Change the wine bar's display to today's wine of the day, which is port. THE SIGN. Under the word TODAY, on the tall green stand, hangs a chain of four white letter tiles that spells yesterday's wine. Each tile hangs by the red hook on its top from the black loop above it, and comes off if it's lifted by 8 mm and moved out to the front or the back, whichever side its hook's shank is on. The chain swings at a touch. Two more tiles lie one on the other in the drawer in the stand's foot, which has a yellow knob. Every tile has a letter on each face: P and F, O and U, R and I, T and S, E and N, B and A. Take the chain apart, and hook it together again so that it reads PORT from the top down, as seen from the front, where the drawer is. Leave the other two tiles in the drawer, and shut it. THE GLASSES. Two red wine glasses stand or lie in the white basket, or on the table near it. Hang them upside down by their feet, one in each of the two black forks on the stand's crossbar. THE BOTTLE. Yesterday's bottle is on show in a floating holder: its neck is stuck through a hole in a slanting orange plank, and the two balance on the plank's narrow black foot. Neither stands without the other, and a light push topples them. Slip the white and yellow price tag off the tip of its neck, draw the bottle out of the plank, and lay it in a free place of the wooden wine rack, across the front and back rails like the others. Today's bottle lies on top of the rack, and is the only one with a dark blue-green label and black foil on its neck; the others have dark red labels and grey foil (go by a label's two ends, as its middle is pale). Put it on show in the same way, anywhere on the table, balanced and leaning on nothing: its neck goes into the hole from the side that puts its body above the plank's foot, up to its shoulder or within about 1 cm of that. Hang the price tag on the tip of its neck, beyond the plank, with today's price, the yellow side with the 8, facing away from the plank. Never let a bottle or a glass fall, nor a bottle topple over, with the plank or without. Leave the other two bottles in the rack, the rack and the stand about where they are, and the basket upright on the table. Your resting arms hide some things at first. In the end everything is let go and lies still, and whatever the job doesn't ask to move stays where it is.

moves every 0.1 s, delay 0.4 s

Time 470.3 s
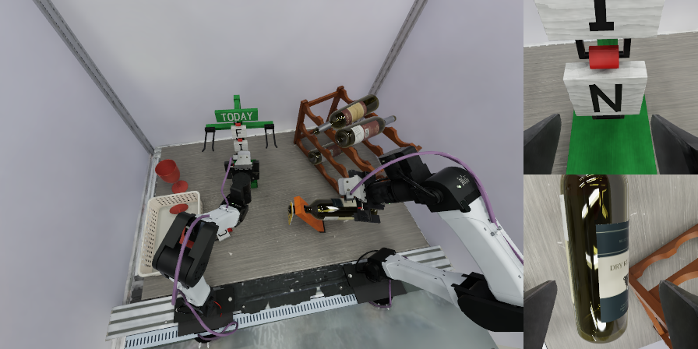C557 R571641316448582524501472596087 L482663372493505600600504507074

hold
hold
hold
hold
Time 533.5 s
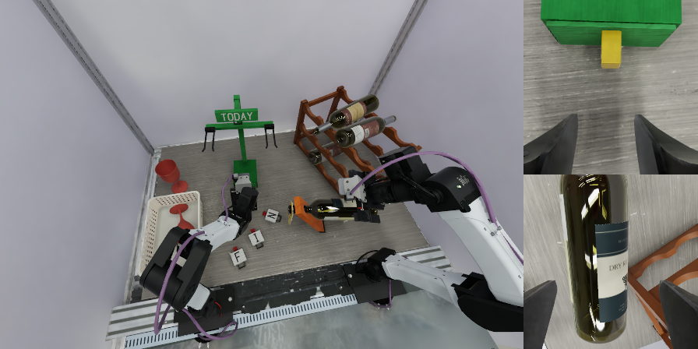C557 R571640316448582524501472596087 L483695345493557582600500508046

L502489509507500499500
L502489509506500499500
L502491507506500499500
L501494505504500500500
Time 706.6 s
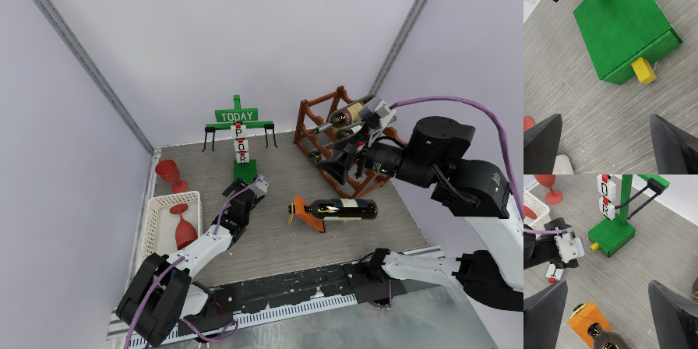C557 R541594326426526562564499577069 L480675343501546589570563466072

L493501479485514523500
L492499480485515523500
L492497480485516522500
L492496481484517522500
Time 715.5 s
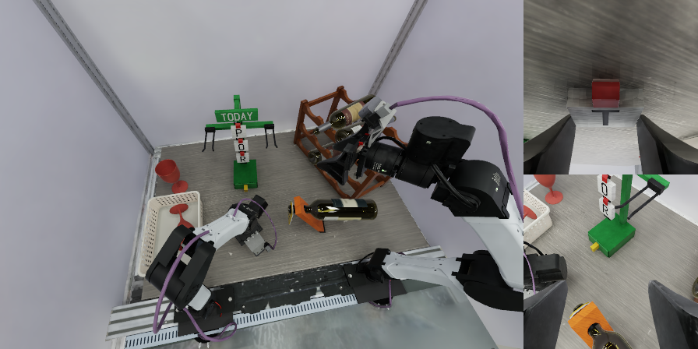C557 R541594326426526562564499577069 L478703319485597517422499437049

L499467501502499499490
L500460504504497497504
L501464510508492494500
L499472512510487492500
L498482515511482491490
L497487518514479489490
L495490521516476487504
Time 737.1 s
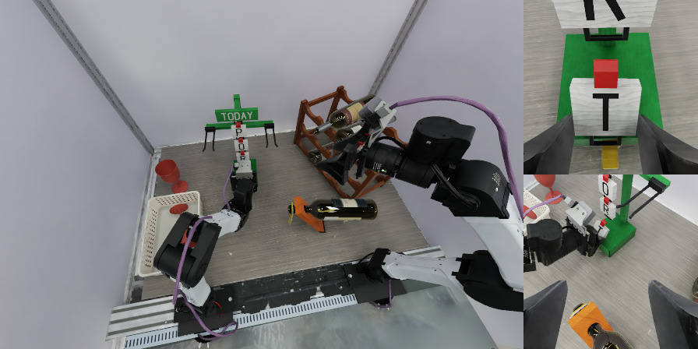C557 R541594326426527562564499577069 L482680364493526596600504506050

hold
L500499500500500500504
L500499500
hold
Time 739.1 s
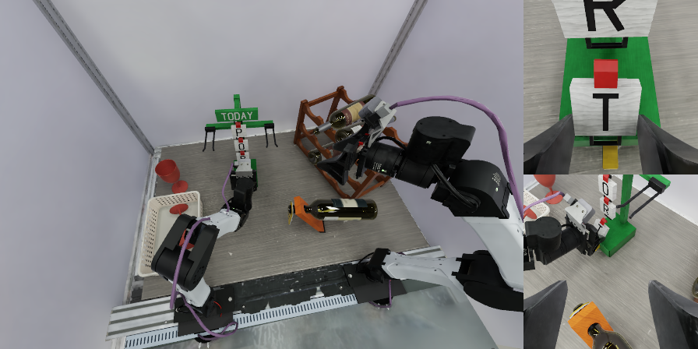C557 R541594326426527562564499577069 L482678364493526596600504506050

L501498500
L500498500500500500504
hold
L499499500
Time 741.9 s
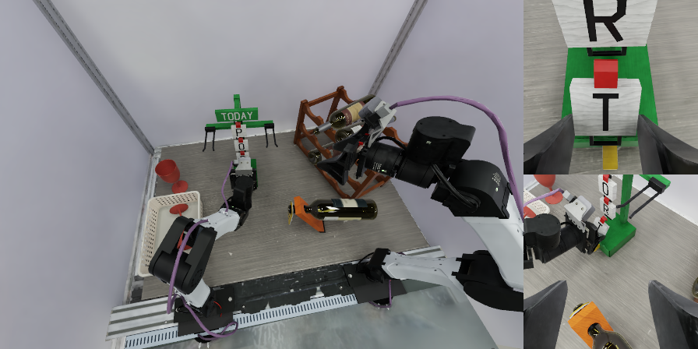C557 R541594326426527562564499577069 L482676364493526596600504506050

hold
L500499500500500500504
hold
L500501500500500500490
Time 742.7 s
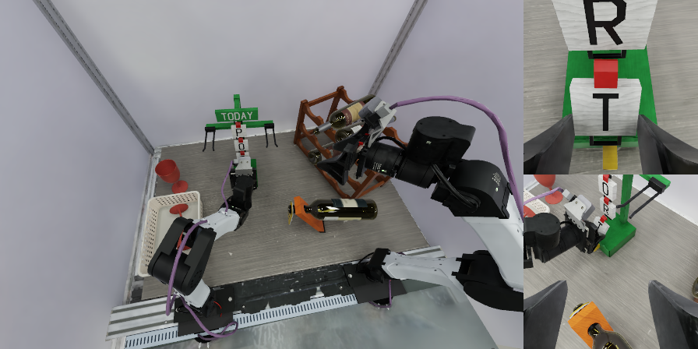C557 R541594326426527562564499577069 L482676364493526596600504506050

L499502490500500500490
L499506487
L499510486498500501504
L498513484497499501500
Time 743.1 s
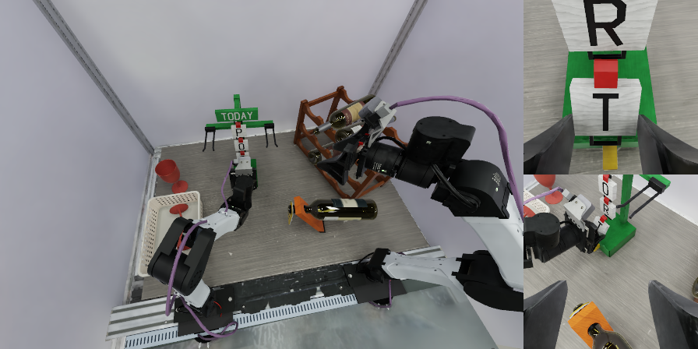C557 R541594326426527562564499577069 L482674364493525596600504506050

L497512484
L496512485498499501490
L496512484
L496512484497498501504
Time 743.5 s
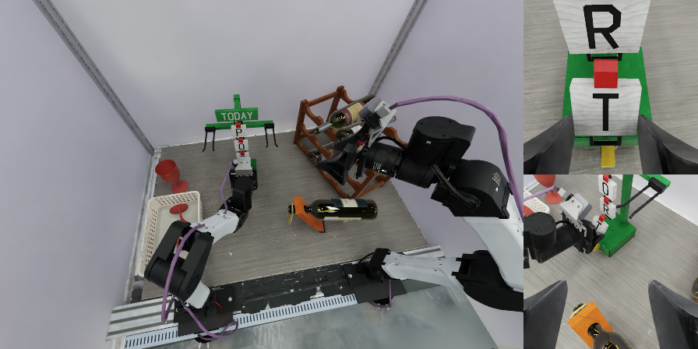C557 R541594326426527562564499577069 L483673362494524597600503506050

L497512486
L498511488
L496513490497499500490
L495515491497499500490
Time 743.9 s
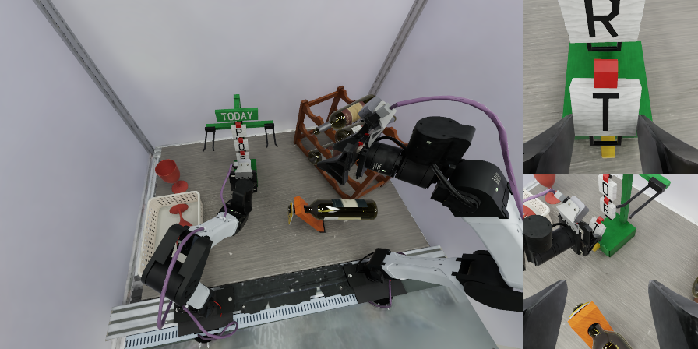C557 R541594326426527562564499577069 L483673360494525597600504506050

L495515492497499500504
L496514492497499500500
L497511494
L498506497499499500490
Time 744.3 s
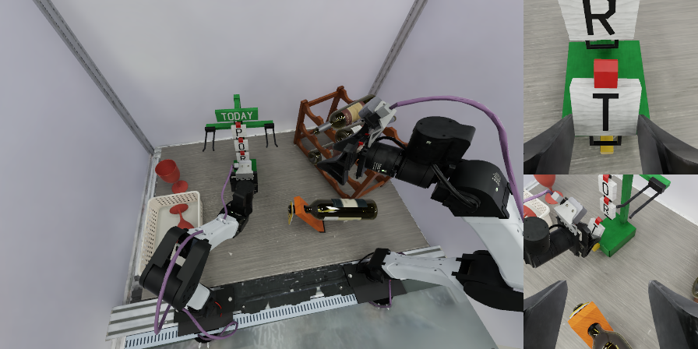C557 R541594326426527562564499577069 L483672359494524597600504506050

L499502499
L499500500501499500504
L500501495504500499500
L501501491507500499500
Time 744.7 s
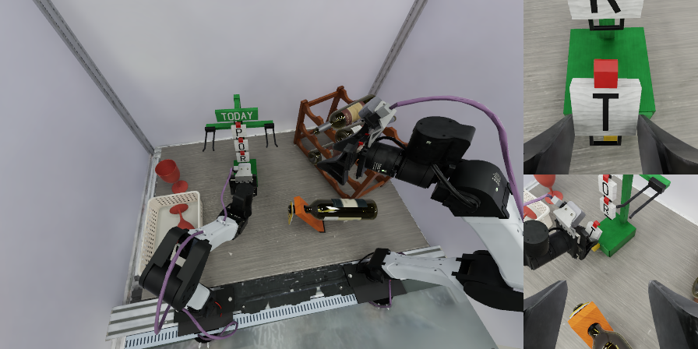C557 R541594326426527562564499577069 L483676357493527596600504506050

L502500486511500498490
L504495486515500497490
L503489494515500497504
L501488502514500497500
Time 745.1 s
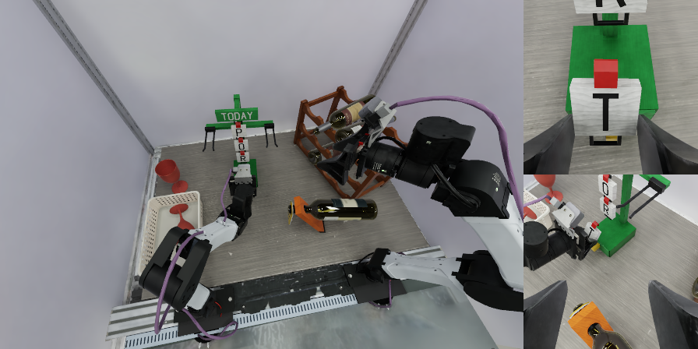C557 R541594326426527562564499577069 L482678355492526596600504507050

L500490520510500499500
L499497528506500501490
L499501528502500502490
L499496531503501502504
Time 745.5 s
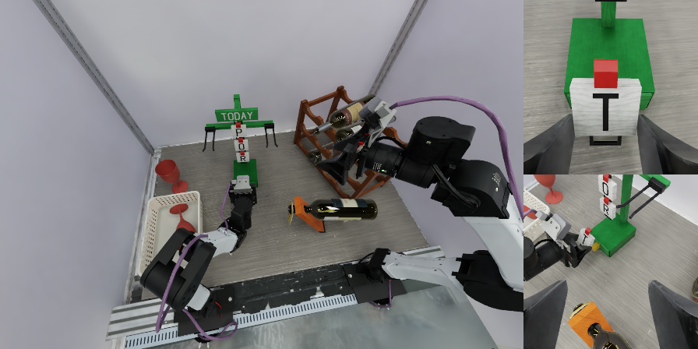C557 R541594326426527562564499577069 L483676350493515599600499507050

L502492529503502501500
L503496528502503502500
L503499525501503503490
L502501522500503503490
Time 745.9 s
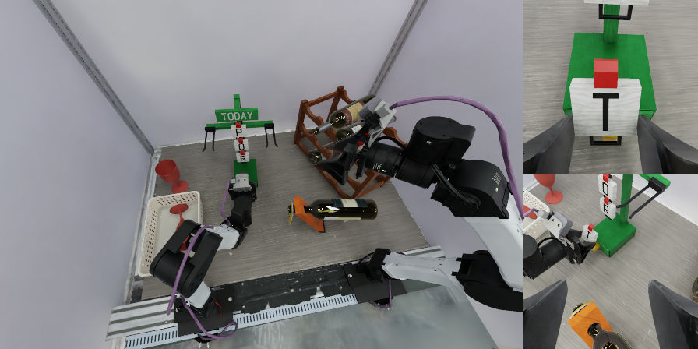C557 R541594326426527562564499577069 L482677356491512599600498509050

L502502517499503503504
L502502516499502503500
L502504517499502503500
L502506518498502503490
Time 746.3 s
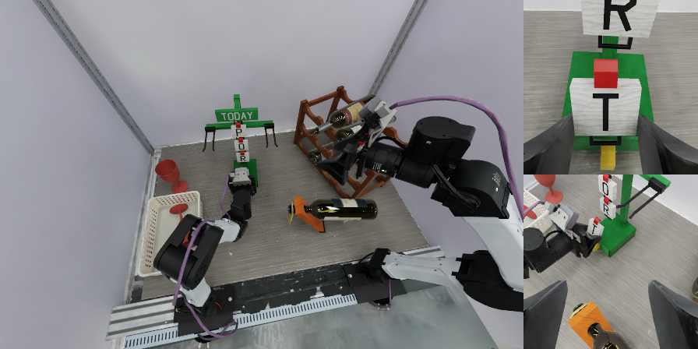C557 R541594326426527562564499577069 L482675361491509599600497509050

L501507518498502504490
L500507515498502504504
L501506512498502504500
L501506510498503504500
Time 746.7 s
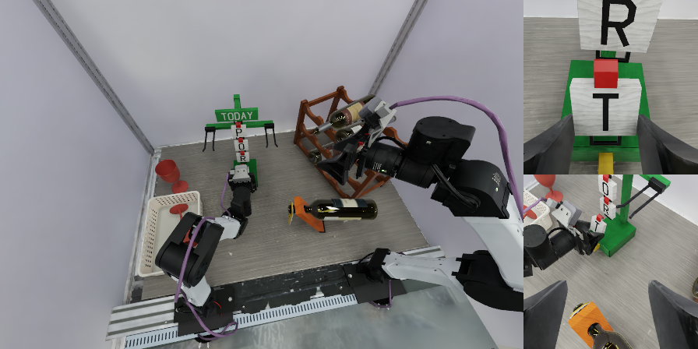C557 R541594326426527562564499577069 L482674364492508599600496509050

L502506509498503504490
L501506509498502503490
L501506509498502503504
L501506508498502503500
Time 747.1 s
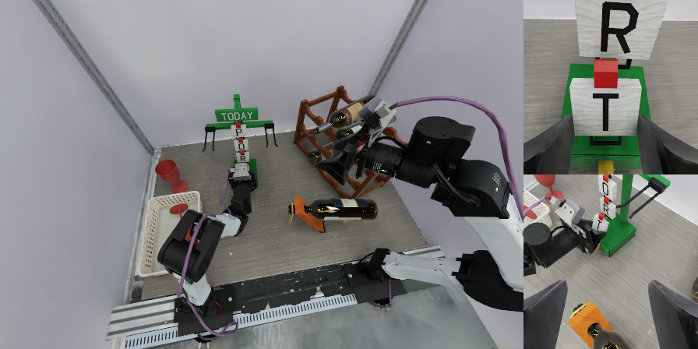C557 R541594326426527562564499577069 L482674365491508599600496509050

L501505505498501503490
L501503502
L501501500500500501504
hold
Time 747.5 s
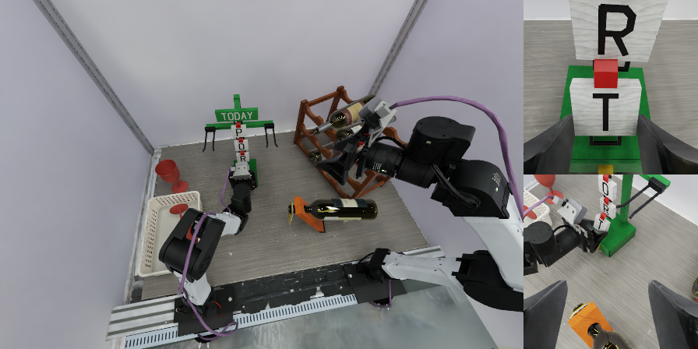C557 R541594326426527562564499577069 L482675367493509599600498508050

hold
L501499499500500499490
hold
L500498499501500499504
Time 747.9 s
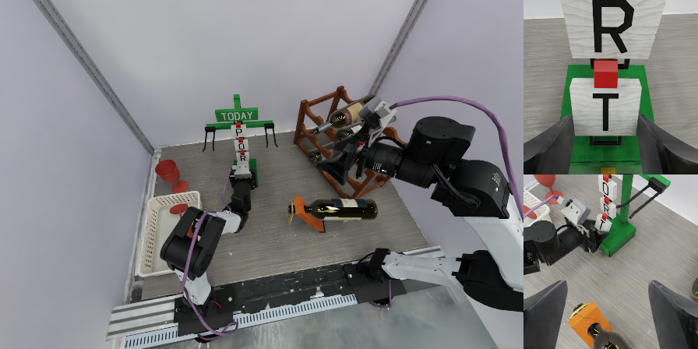C557 R541594326426527562564499577069 L482676367493510599600500507050

hold
L500498500
L500499499501500499490
L500499500
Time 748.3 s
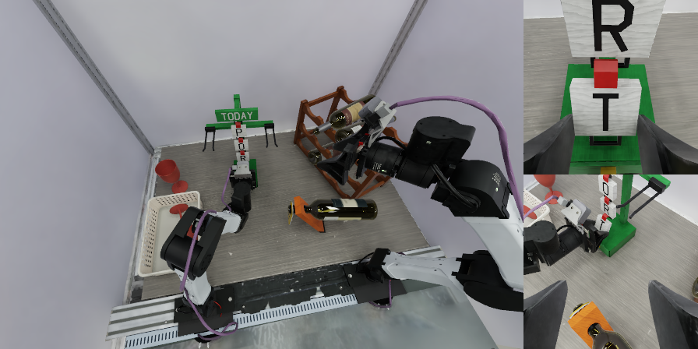C557 R541594326426527562564499577069 L482676367493510599600500507050

L500498500501500499504
hold
hold
L500499499501500499490
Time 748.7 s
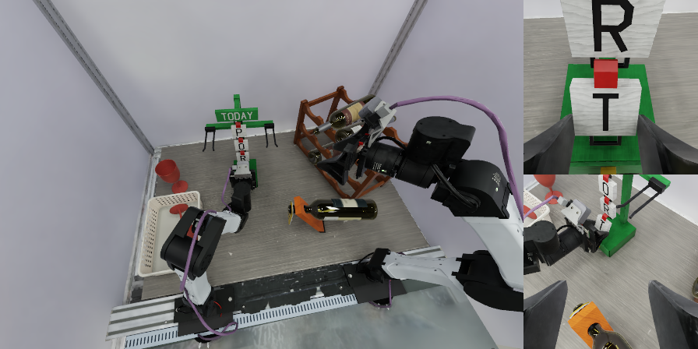C557 R541594326426527562564499577069 L482676367493510599600500507050

hold
L500501499500500500504
L500502499
L500502499
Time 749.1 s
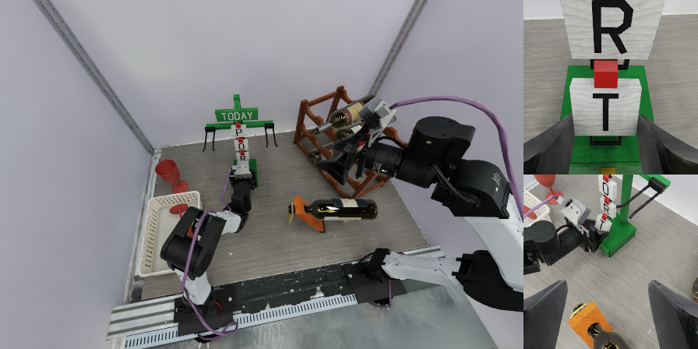C557 R541594326426527562564499577069 L482676368493509599600500507050

L500503499500500500490
L500502499
L500502499500500500504
L500503499
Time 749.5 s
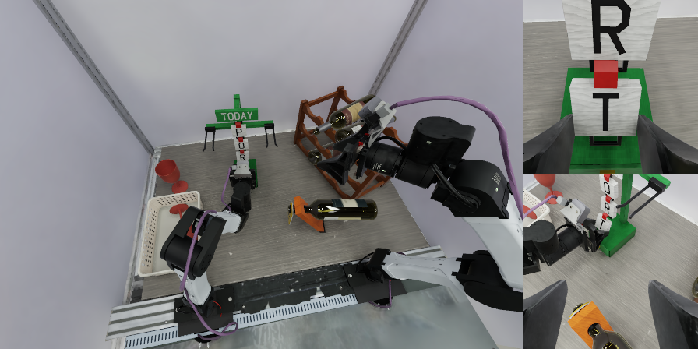C557 R541594326426527562564499577069 L482675368493509599600500507050

L500504499
L500503499500500500490
L500502500
L500501500500500500504
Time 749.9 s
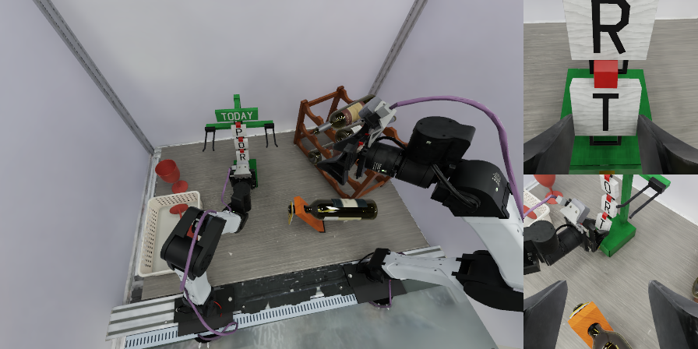C557 R541594326426527562564499577069 L482675368493508599600499507050

hold
hold
L500500500500500500490
hold
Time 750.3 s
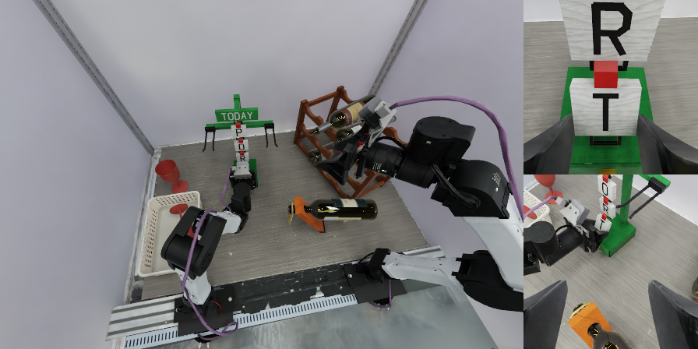C557 R541594326426527562564499577069 L482676367493508599600499507050

L500500500500500500504
hold
hold
L500501500500500501490
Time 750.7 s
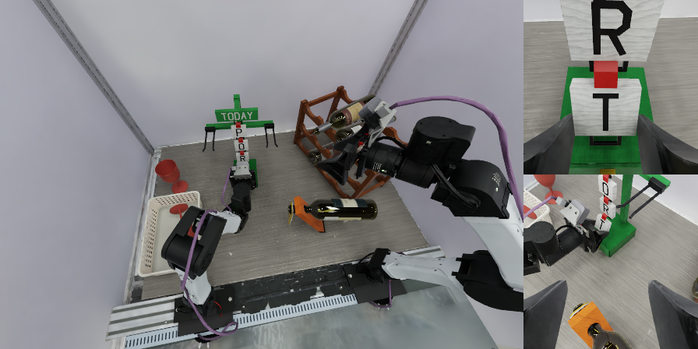C557 R541594326426527562564499577069 L482676367493508599600499507050

hold
L500501500501500501504
hold
hold
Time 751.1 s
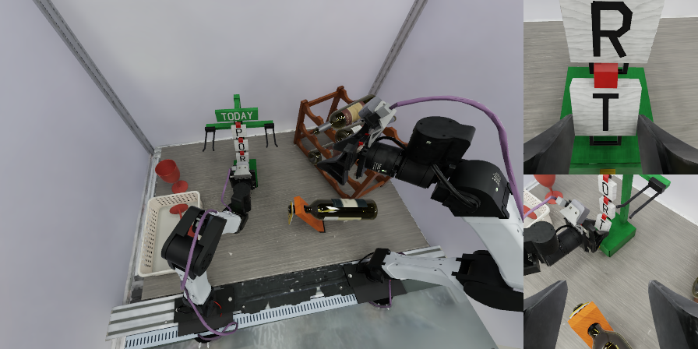C557 R541594326426527562564499577069 L482676367493508599600499507050

L500499500500500500490
hold
L500500500500500501504
hold
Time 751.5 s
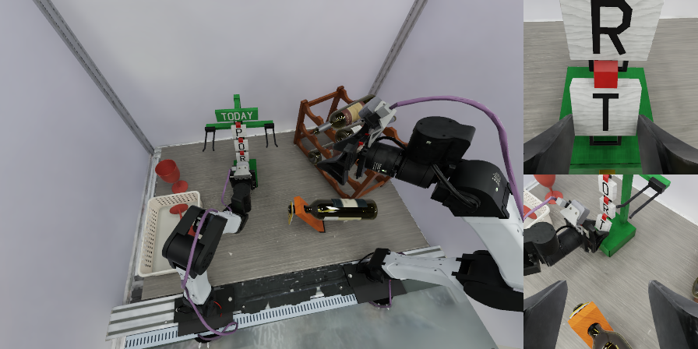C557 R541594326426527562564499577069 L482676368493508599600499507050

hold
L499500500500500500490
hold
L500500500501500500504
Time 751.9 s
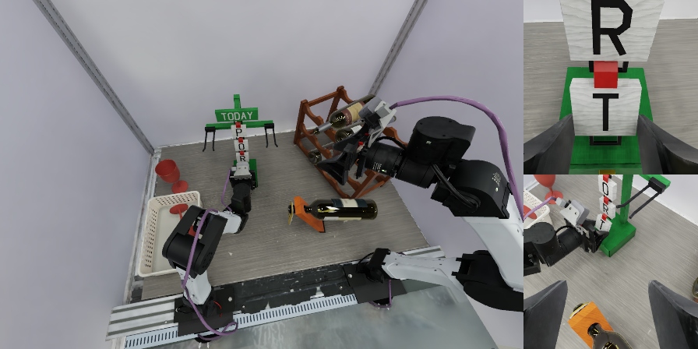C557 R541594326426527562564499577069 L482676368493507599600499507050

hold
hold
L499501500500500500490
hold
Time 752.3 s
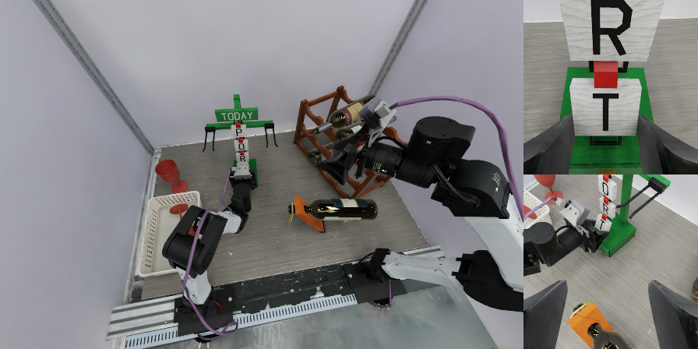C557 R541594326426527562564499577069 L482676368493507599600499507050

L500501500500500500504
hold
hold
L500500500500499500490
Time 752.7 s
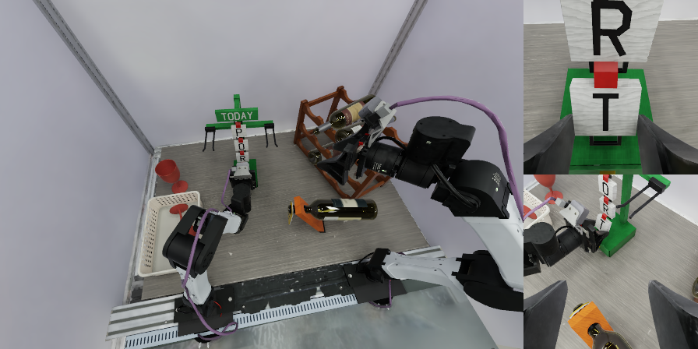C557 R541594326426527562564499577069 L482676368493507600600499507050

hold
L500500500500500500504
hold
hold
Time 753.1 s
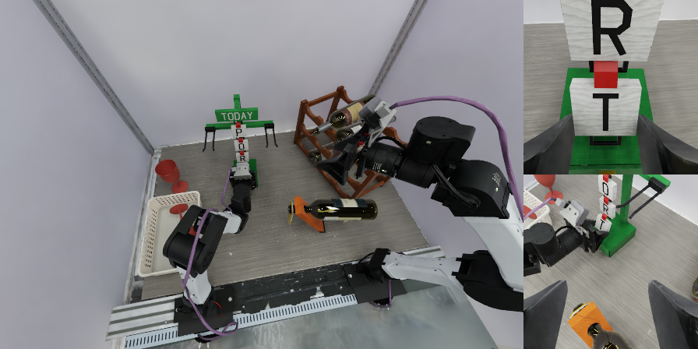C557 R541594326426527562564499577069 L482676368493507600600499507050

L500500500501500500490
hold
L500500500501500500504
hold
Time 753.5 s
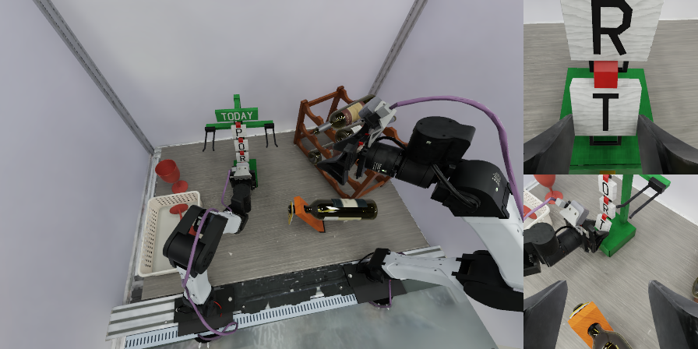C557 R541594326426527562564499577069 L482676368493507600600499507050

L500499500500500500490
hold
L500500500500500500504
hold
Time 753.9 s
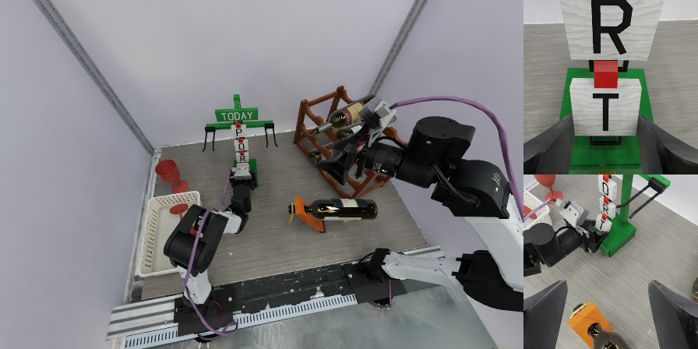C557 R541594326426527562564499577069 L482676368493506600600499507050

hold
L500500500500500501490
hold
L500500500501500500504
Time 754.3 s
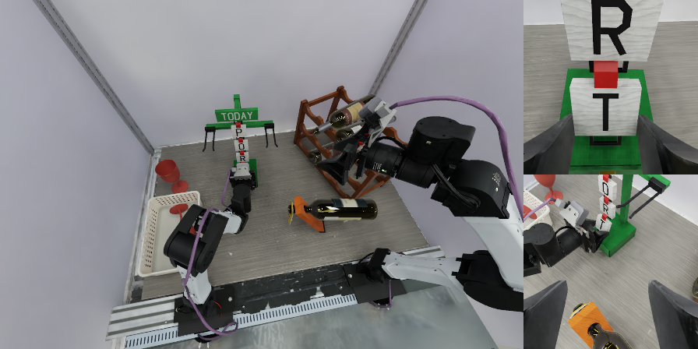C557 R541594326426527562564499577069 L482676368493506600600499507050

hold
L500500500501499500490
hold
L500500500500499500504
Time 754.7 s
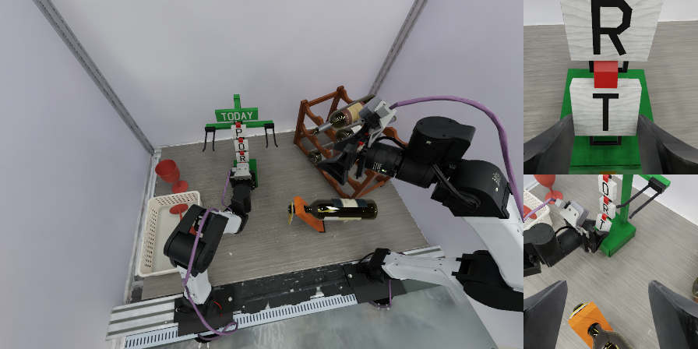C557 R541594326426527562564499577069 L482676368493506600600500507050

hold
L500499500500500500490
L500499501
L500499501501500500504
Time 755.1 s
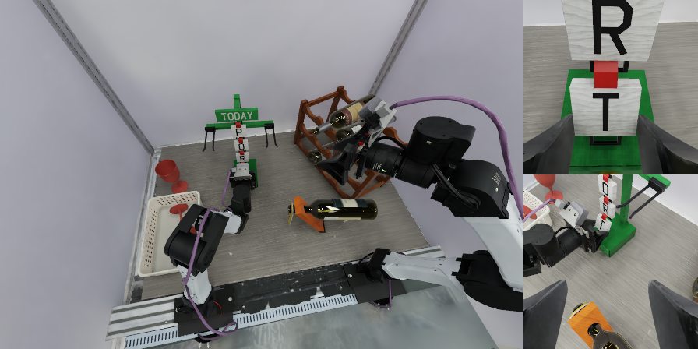C557 R541594326426527562564499577069 L481676368493505600600500507050

hold
hold
L500499500500500500490
hold
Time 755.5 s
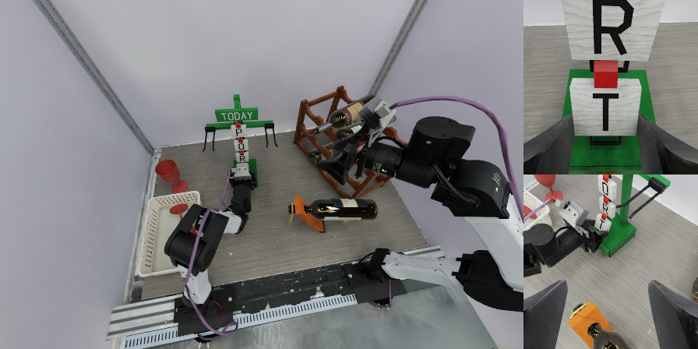C557 R541594326426527562564499577069 L481676368492505600600500508050

L500500500500500500504
hold
hold
L500500500500500500490
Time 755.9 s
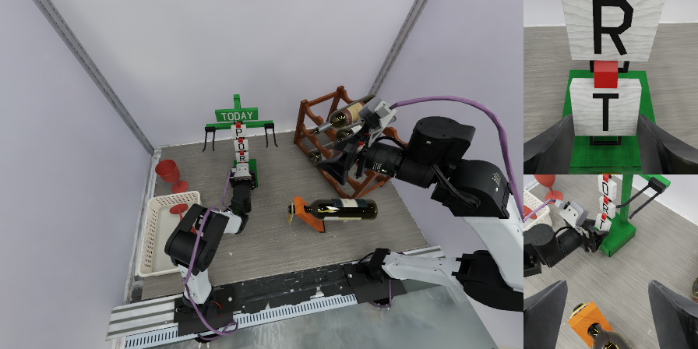C557 R541594326426527562564499577069 L481676368492505600600500508050

hold
L500500500500500500504
hold
L500500500501500500490
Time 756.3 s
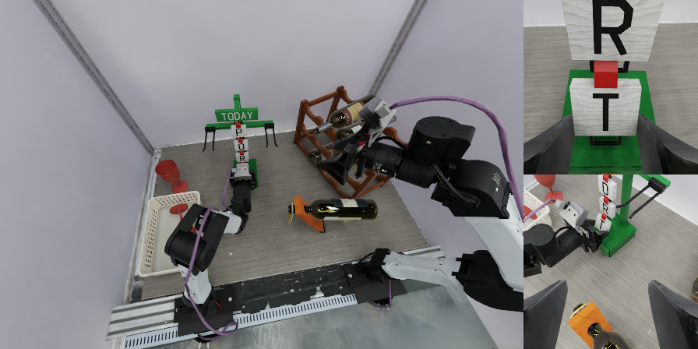C557 R541594326426527562564499577069 L481676368492505600600500508050

hold
L500500500501500500504
hold
hold
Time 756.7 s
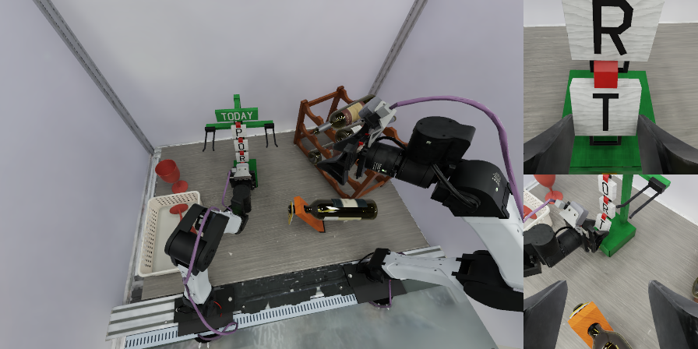C557 R541594326426527562564499577069 L481676368492505600600500508050

L500501500500500500490
hold
L500501500500500500504
hold
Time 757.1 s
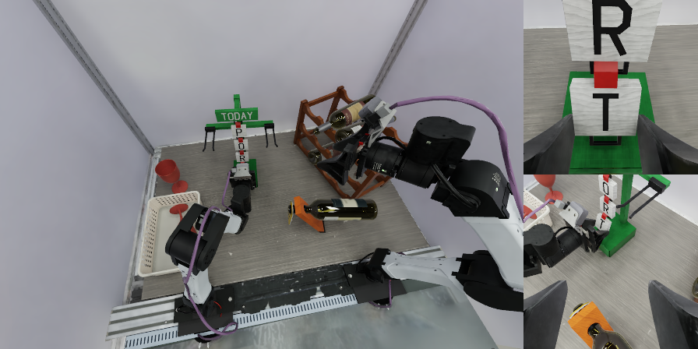C557 R541594326426527562564499577069 L481676368492504600600500508050

hold
L500501500500500500490
hold
L500500500500500500504
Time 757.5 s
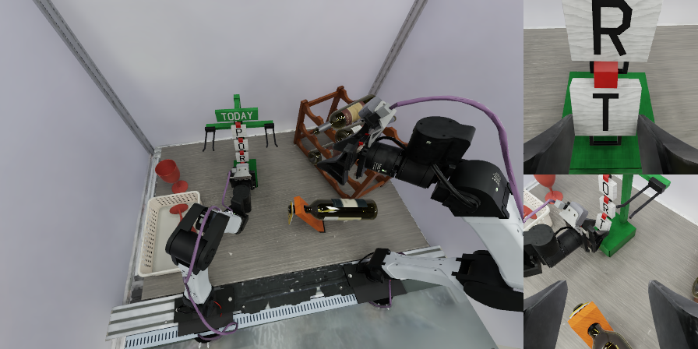C557 R541594326426527562564499577069 L481676368492503600600500508050

hold
hold
L500500499500500500490
hold
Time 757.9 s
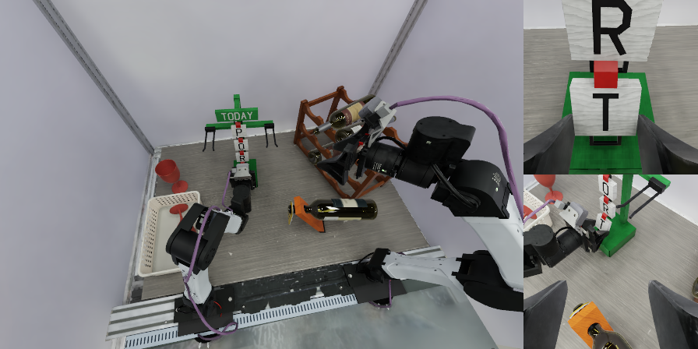C557 R541594326426527562564499577069 L481676368492503600600500508050

L500500500500500500504
hold
hold
L500499500501500500490
